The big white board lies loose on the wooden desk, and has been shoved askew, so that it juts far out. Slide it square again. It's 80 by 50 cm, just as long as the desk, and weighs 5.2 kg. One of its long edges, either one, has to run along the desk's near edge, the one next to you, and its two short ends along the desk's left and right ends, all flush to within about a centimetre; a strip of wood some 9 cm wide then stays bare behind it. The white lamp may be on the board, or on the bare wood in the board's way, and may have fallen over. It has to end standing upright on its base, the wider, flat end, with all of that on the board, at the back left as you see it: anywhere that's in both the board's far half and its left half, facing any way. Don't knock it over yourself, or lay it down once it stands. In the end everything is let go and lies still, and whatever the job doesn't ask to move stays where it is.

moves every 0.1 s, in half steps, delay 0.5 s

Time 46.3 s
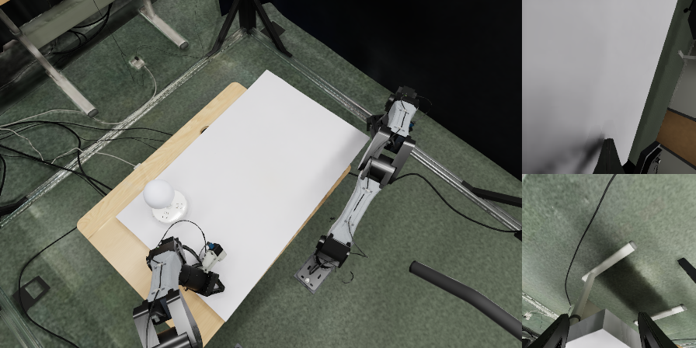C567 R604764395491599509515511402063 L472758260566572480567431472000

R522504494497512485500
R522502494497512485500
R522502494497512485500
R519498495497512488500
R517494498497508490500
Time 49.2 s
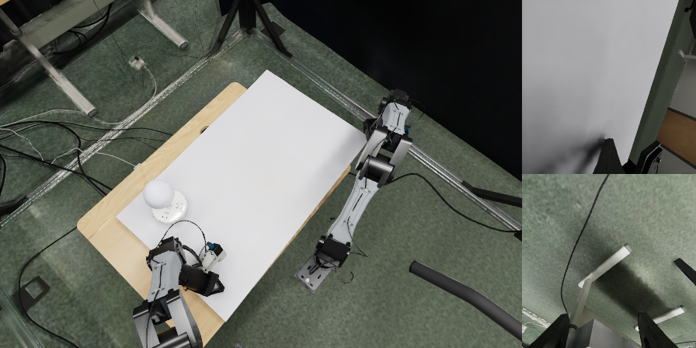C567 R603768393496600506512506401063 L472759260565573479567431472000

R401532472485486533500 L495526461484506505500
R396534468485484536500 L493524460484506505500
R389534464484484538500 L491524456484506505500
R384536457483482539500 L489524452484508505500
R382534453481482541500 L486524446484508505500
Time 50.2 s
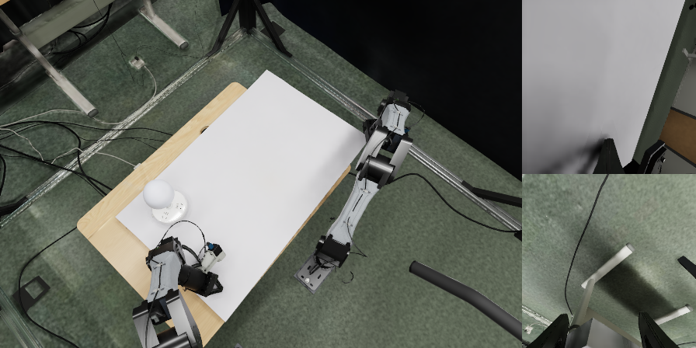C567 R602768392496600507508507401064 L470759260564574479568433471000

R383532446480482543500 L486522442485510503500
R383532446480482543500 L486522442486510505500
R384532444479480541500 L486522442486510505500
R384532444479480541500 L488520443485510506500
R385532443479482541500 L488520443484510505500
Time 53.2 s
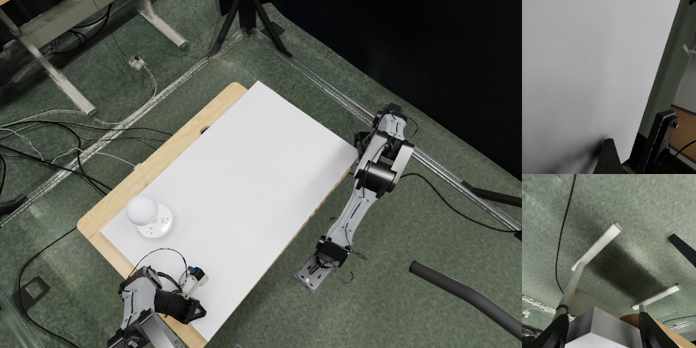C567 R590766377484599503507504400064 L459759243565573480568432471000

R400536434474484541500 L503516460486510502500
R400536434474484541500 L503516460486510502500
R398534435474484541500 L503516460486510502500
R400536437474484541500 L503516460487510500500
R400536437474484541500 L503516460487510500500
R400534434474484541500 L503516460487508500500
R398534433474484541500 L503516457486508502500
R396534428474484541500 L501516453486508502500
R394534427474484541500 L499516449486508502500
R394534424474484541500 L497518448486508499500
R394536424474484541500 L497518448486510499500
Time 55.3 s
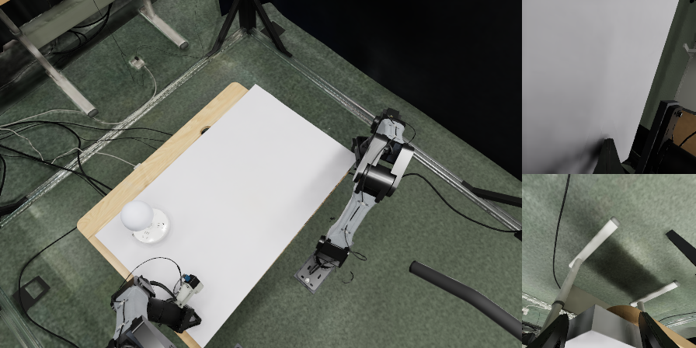C567 R587766373483598503507504400064 L455759238565573480568432471000

R392536418471484538500 L496516446487510500500
R392536418471484538500 L496516446486512502500
R390536416473484539500 L497516448484512501500
R390536416473482539500 L497516448484512501500
R392536418470482540500 L499516449484512501500
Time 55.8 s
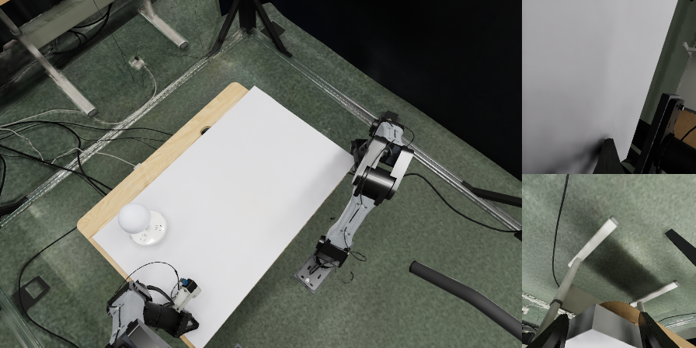C567 R586765370483598503506505400064 L454759235565573480568432471000

R392538420470482540500 L499516452486510499500
R394538424470482540500 L501516456486510499500
R394538424470482540500 L503516457486510499500
R396538426471482541500 L504516458486510499500
R396538426471482541500 L504516458486510499500
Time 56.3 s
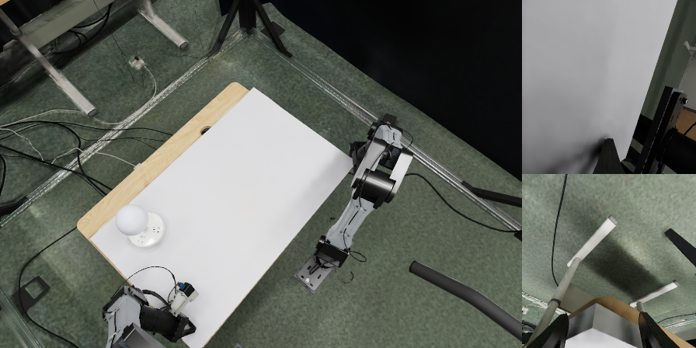C567 R584765368483599504506505400064 L452759232565574479568432471000

R396538426470482540500 L504516458486510499500
R396538426470482540500 L506516459484510501500
R396538426471482541500 L506516459484510501500
R396538426471482541500 L506516459484510501500
R391538425470482540500 L504516455484510501500
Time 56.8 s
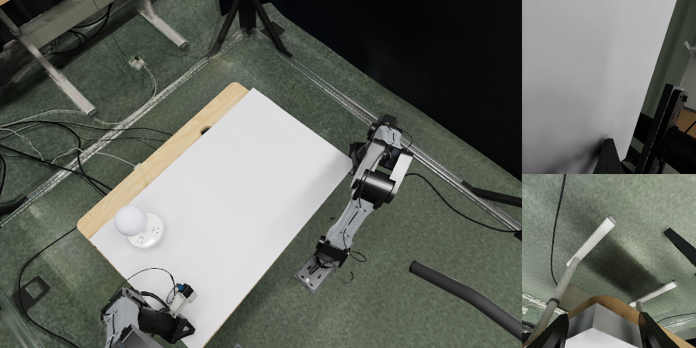C567 R584765367483599504506505400064 L451759232565574480568432471000

R388540422470482540500 L504518452484510501500
R384540422471484541500 L503518450484510501500
R385540423470482540500 L504518452484510501500
R384542422470482540500 L505518451483512499500
R385540423470482540500 L506518452484512498500
R385540423469482541500 L505518454484512498500
R387540424469482541500 L507518455483512499500
R387542424470482543500 L507518455483512499500
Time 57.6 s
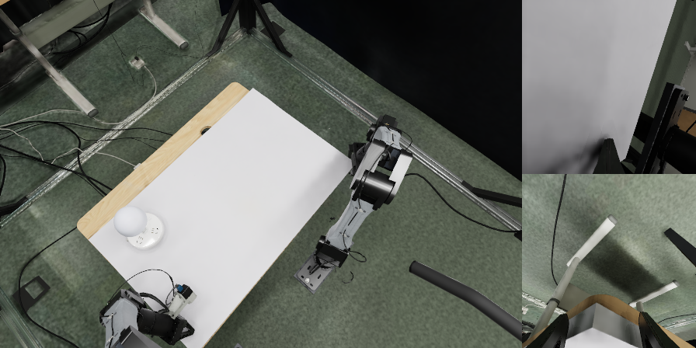C567 R584765367484599504506505400064 L451759231565574480568433471000

R387540424470482543500 L508518456483512499500
R387540424470482543500 L508518456483512499500
R387540424469482541500 L507518455483512499500
R387540424470482543500 L507518455483512499500
R406534436474484538500 L505512464486510499500
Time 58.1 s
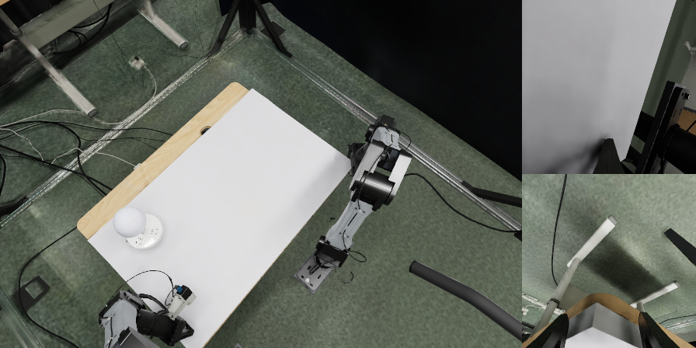C567 R583765367485599505506506400064 L451759231565574481568433471000

R422530448479486531500 L506508472490508500500
R437524457483488525500 L503504480492506501500
R453518469488490519500 L501500488496504502500
R469512479492492514500 L499490494499502502500
R482510484493494510500 L498478499
R497502488494496508500 L493458502501498506514
R510494493496496505500 L488444503501494508506
R522478494496496505500 L473442509499484517509
R527462498496496505500 L462448514497476523506
R532448501 L453452515497468528517
R532436507 L452452514495464529512
R530426513 L450452512494462528516
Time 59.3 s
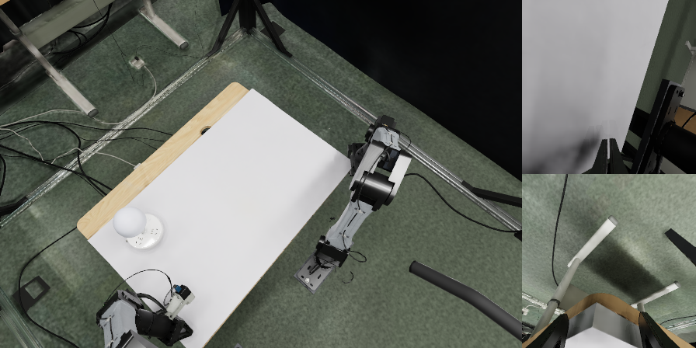C567 R583765367485599505506506400064 L450754231563575481569435470008

R526418515508500499500 L449452511494460528511
R522414514508500499500 L449452511494460528517
R519412512506500499500 L449452511493460530512
R516440512 L465466503493470520506
R516468512506502499500 L484482495493480510500
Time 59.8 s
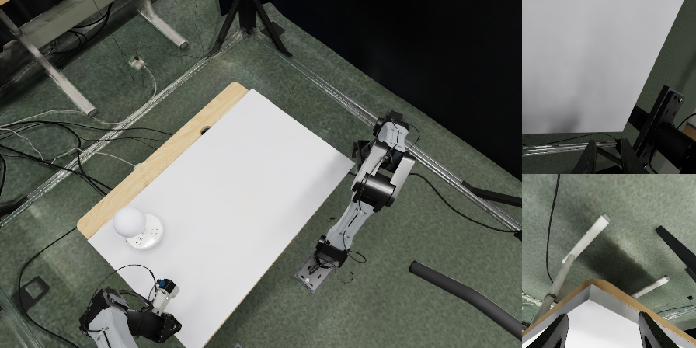C567 R586757365482598500508501400064 L441745236551586493583449479026

R514488505 L496496489492488504500
R510494503 L498498489493492502500
R512494504 L498498489494494501500
R512494504 L498496489494496501500
R510496503 L499496492
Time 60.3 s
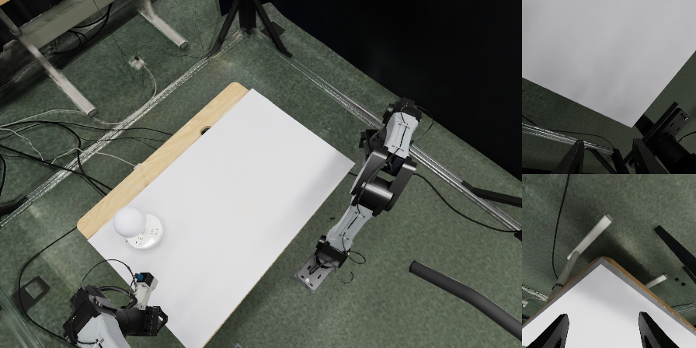C567 R587742366483599502509503400064 L432737240536593502593464496045

R506502502 L499498494
R502504501
R500506500
R500508500
R498508499
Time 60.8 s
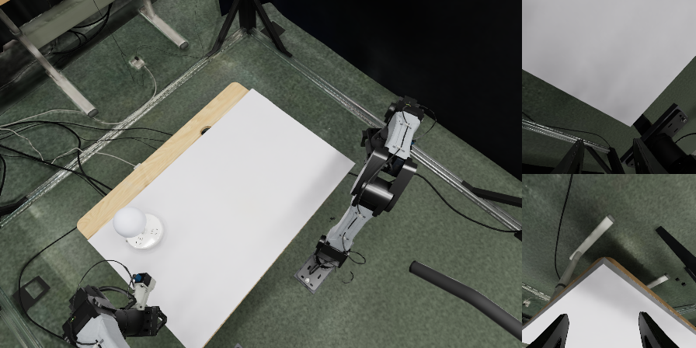C567 R588741367483599503508504400064 L432737239535594501594465500045

R498508499
R498508499
R500506500
R500504500
hold
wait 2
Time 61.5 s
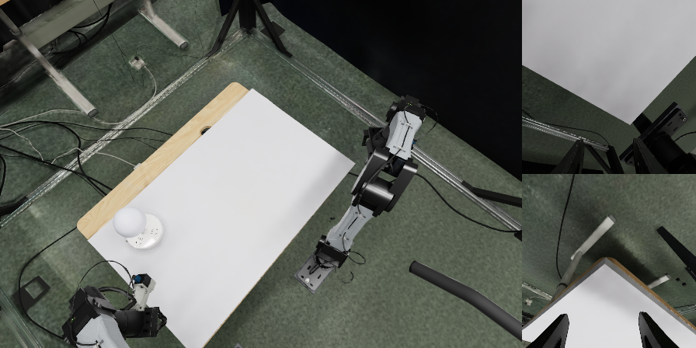C567 R589740367483598503508505400064 L431736239535594500594465501045

hold
hold
hold
hold
hold
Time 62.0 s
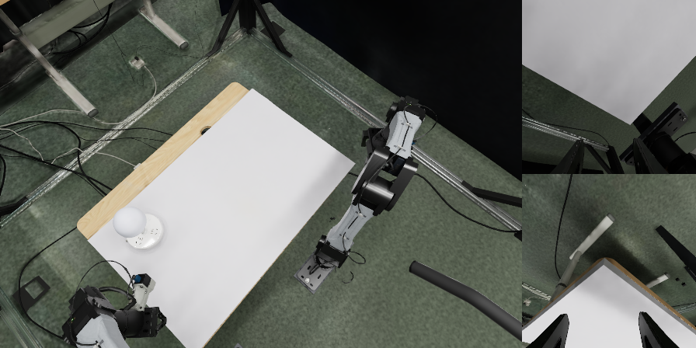C567 R589741367482598503508504400064 L431736239535594501594465501045

hold
hold
hold
hold
hold
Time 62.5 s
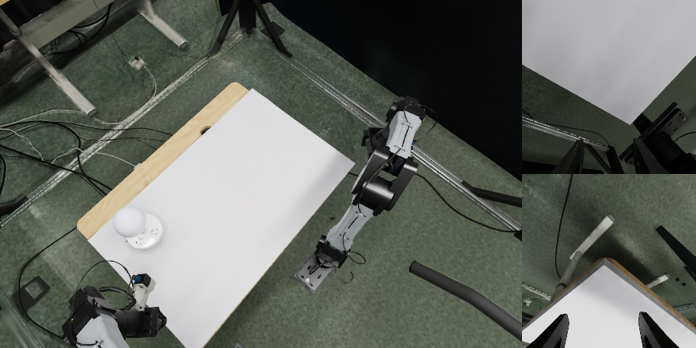C567 R589741367482598503508504400064 L431736239535594501594465501045

done
